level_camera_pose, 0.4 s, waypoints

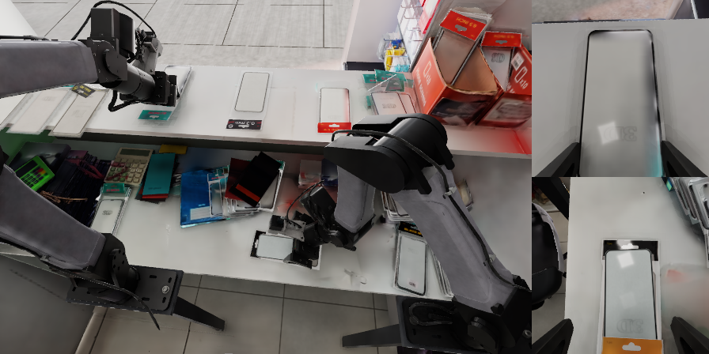R 31 733 250, -59 80 5, 16 5 99, 91. L -271 434 524, 7 79 61, 99 1 -13, 74. Camera 804, -4 84 54, 100 5 0
R508683313441580505516505599091 L432608381507579561599501487074

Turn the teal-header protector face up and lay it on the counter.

R508688313441580507515502599092 L432611381506580560599501488069
